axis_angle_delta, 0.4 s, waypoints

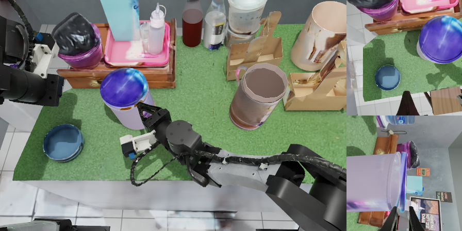R 326 109 173, 73 67 -11, 7 8 99, 18. L 311 290 278, 42 -6 -91, -14 -99 0, 0. Camera 4 -4 783, 44 4 -90, 2 -100 -4

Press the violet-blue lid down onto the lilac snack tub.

right position: -2.5 -2.5 0.6; rotation: 0.35 0.72 -0.60 1.0; gripper: 1.7
left position: 5.4 -7.9 -4.1; rotation: 0.07 0.60 -0.80 8.5
